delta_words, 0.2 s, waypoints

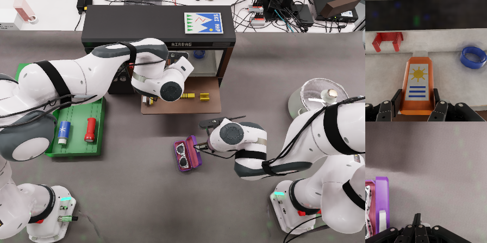R 157 957 281, -3 98 17, 98 0 20, 0. L -16 826 621, 1 65 76, 100 0 -1, 51. Camera 1049, 3 92 39, 100 -3 0

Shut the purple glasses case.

R left 15 down 1 near 2 tipaway 0 close 1 L left 16 up 13 near 50 ccw 2 close 19
